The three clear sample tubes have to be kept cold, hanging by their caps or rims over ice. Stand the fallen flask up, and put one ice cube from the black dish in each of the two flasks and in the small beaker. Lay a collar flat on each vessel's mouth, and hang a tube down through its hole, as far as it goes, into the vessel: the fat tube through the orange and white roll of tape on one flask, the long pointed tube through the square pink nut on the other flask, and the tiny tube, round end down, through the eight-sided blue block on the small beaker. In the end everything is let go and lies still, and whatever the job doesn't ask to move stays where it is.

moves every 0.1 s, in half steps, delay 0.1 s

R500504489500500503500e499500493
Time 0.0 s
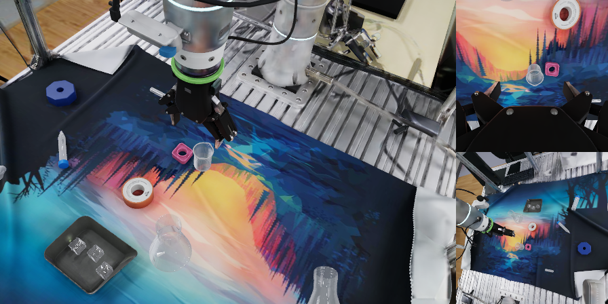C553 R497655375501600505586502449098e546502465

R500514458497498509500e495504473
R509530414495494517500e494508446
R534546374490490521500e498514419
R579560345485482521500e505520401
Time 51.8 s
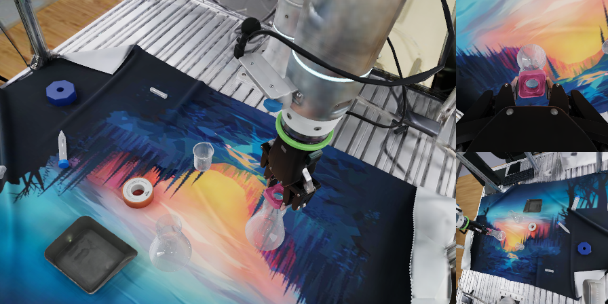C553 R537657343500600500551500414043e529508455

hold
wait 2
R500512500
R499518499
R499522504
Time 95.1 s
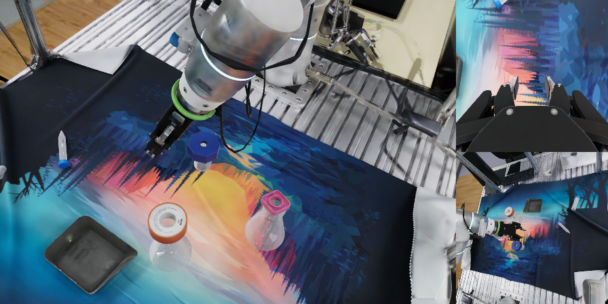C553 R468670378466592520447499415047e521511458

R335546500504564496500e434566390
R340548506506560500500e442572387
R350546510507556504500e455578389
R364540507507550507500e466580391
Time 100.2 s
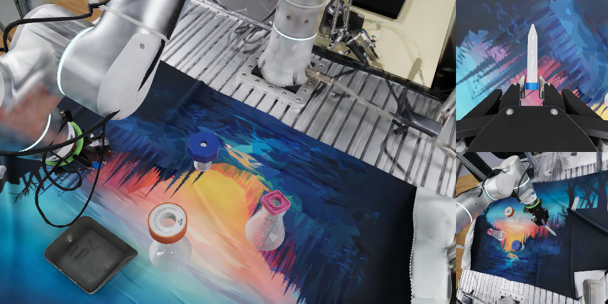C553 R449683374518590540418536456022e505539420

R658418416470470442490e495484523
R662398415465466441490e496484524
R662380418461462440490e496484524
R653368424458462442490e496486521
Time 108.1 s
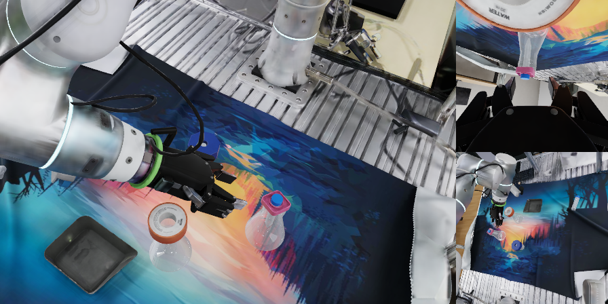C553 R500652342570570509530482407057e499539427

R275456526476506538500e498470545
R276452540474496541500e500470542
R291448547482502538500e500474540
R389466528493506518500e499486521
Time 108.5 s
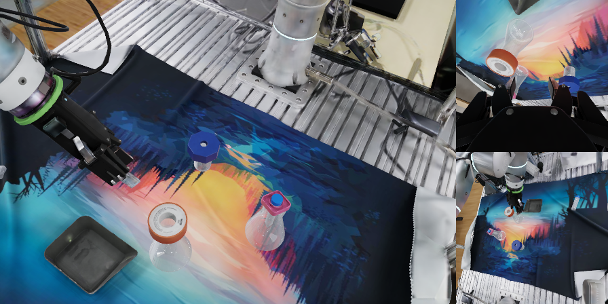C553 R464644347553585498535476410057e498534434

R479492504
R504504499
R503506500
R503506500
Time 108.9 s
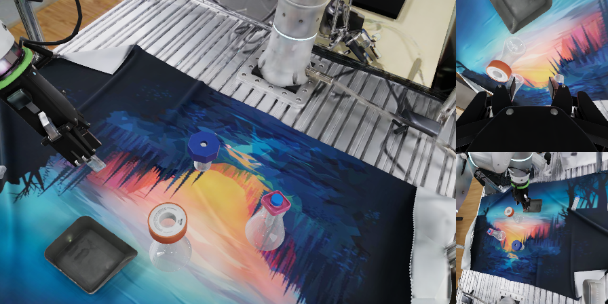C553 R455641349549587495535476409057e498533437

R503506500
R501504499
R500504500
hold
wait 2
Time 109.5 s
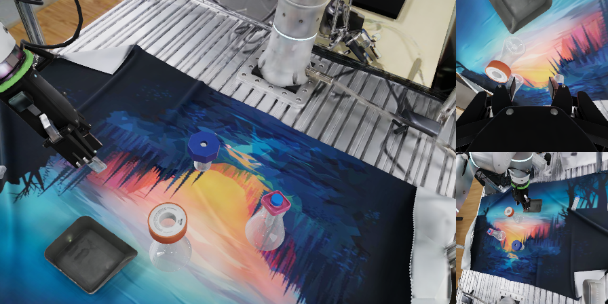C553 R456642349549587495535476409057e498533436

hold
R480512497499498504500e499504499
R428546494494498514500e487518490
R360590491489496526500e474538480
R303628506489492537500e462560471
R267648523493486544500e453578465
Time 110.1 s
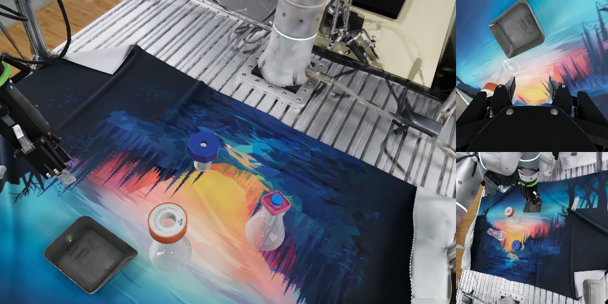C553 R429655346532594490544475414057e494540433

R261646538496480547500e453588465
R270630543500478548500e456588468
R298608551505478544500e464580473
R349580542506478534500e474566480
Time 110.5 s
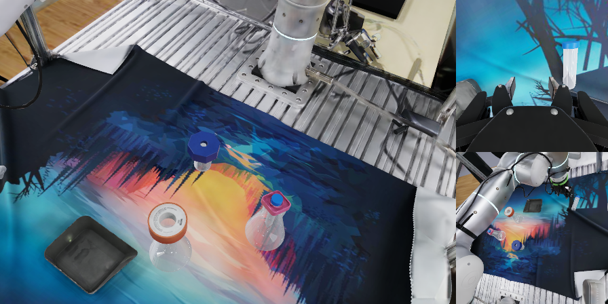C553 R384679352500599490565492424057e486554428

R407550532504486521500e483542489
R463522512503496508500e493518496
R490504504
hold
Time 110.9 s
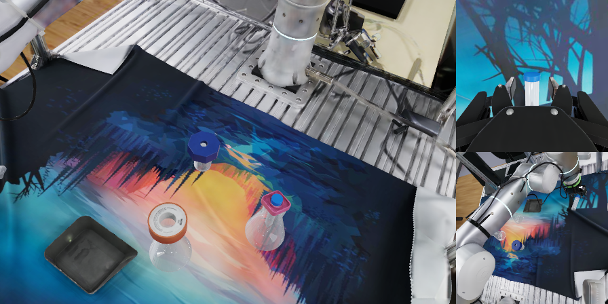C553 R372685356492599492570500428057e484560426

hold
hold
hold
hold
hold
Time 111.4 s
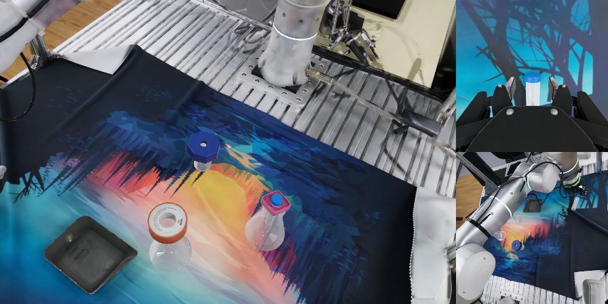C553 R372685355492599492570500428057e484561425

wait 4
R500510500
R500520500
R500528500
R501528501
R501526501
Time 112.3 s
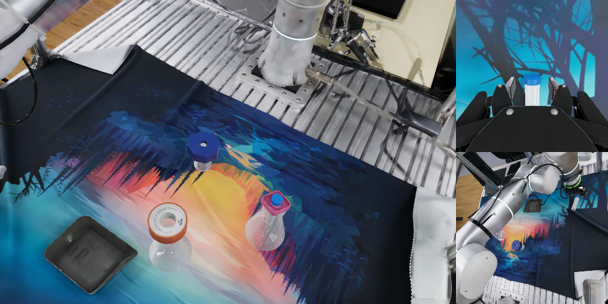C553 R372689355491599492570500428057e483562425

R501522501
R501520501
R501518501
R501516501
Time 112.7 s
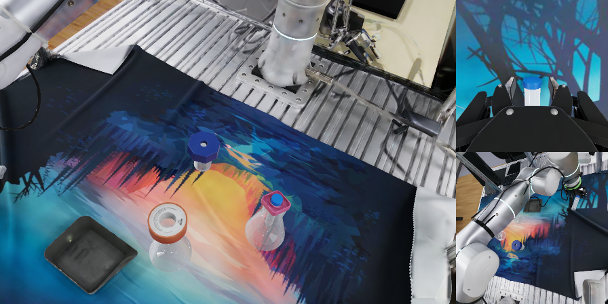C553 R372692355491599492570500428057e482564425

R501514501
R501508501500500500460
R501504501500500500460
R501500501500500500460
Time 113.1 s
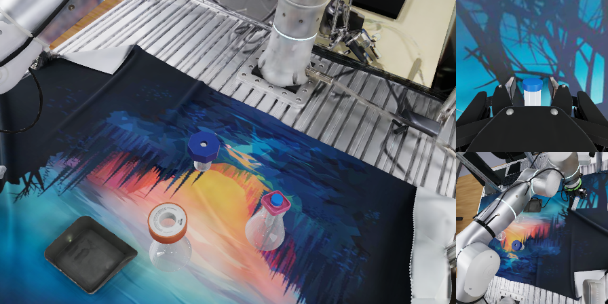C553 R372693356492599492570500428038e482565425

R500500500500500500463
R500500500500500500470
R500500500500498500470
R500486500500498500470
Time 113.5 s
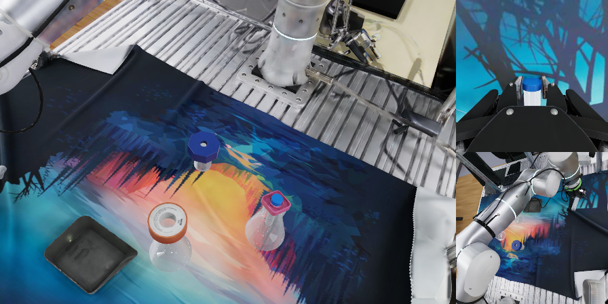C553 R372694356492599492570500428031e482564425

R500474500
R499466499
R497470497
R497484497
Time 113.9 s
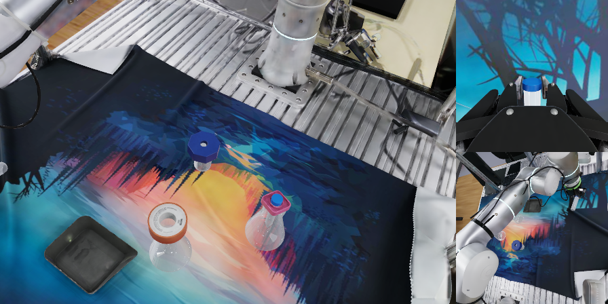C553 R372689356492599492570500429031e483563425

R499494499
hold
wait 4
R508496500497498497490e500494506
R535494501493494487490e496486518
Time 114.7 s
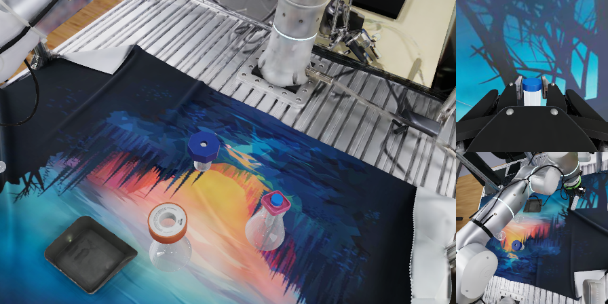C553 R373689355492599491571499429031e483561427

R575488501487488476490e489474537
R609470492480480466490e486464557
R643440477470472459490e485454572
R665400457459466457490e488446584
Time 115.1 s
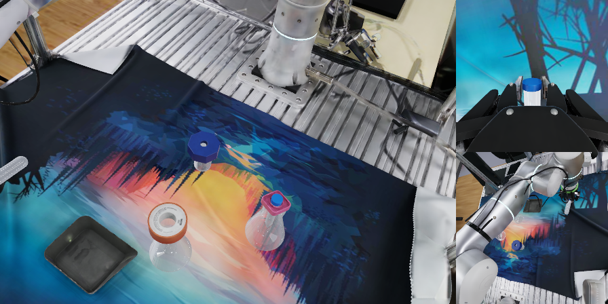C553 R394685355517596480578474443031e481555436

R683354447447458457490e495440593
R692310444439452462490e501438599
R688274451433448468490e508438600
R682252466430448474490e514442595
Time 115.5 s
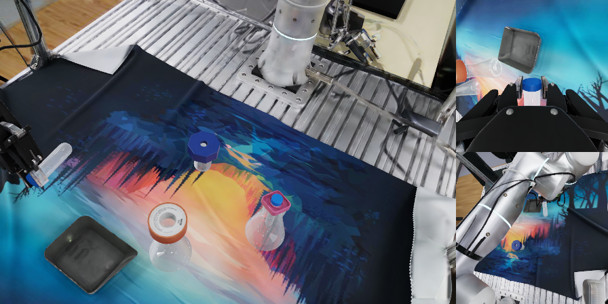C553 R433652346553573458578438490031e481545453

R667250481431450482490e521446587
R647264501435456489490e525450580
R625298513445464493490e525460566
R596346519459472496490e520470548
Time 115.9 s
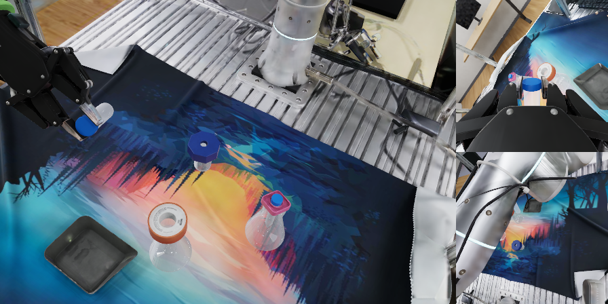C553 R463606345574546452566439544031e484536467

R561406515475482497490e512484528
R526462505490492499490e504494510
R507492501
hold
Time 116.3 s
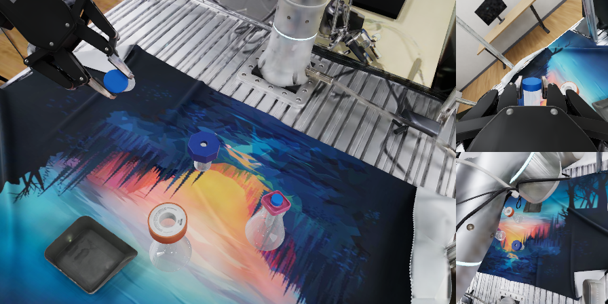C553 R471595347578541453562444555031e485534472

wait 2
R501506496499500499490e496504499
R507520487489496497490e484518496
R515538476476490496490e469538492
R527560467469486492490e455558486
R536572460462484490490e446574481
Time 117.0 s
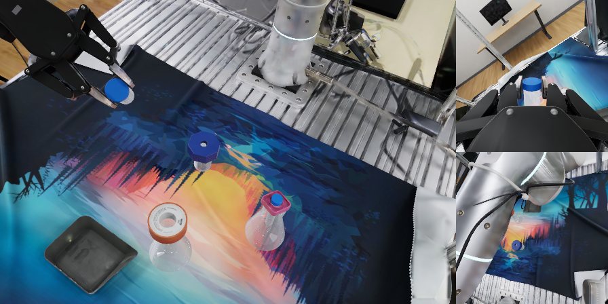C553 R472600343581533452558454567031e481540471

R545580454456486488490e443586481
R550580451452488486490e445594479
R553582454453492485490e447600479
R553576457455494486490e455598481
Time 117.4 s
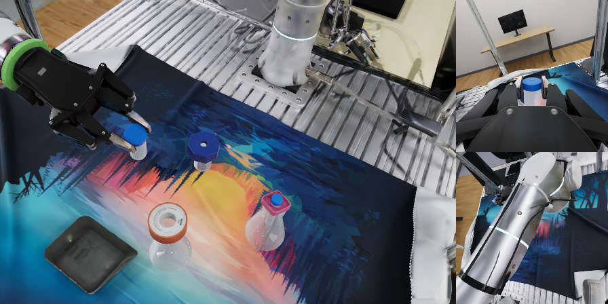C553 R480614334586511451550479584031e472555468

R551566463459498488490e463592483
R545554466466500489490e472580486
R537540477474500492490e479564490
R525524483484500493490e489540494
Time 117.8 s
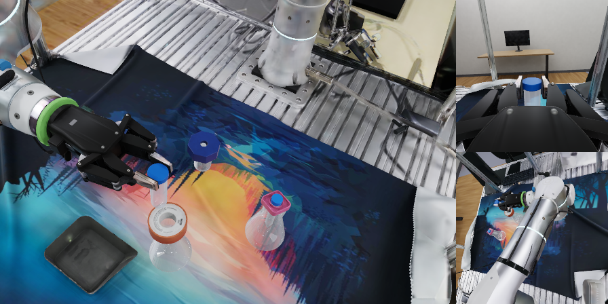C553 R487625328587494451549499587031e466569465

R514508491496500496490e494518497
R504502496
R501496499
hold
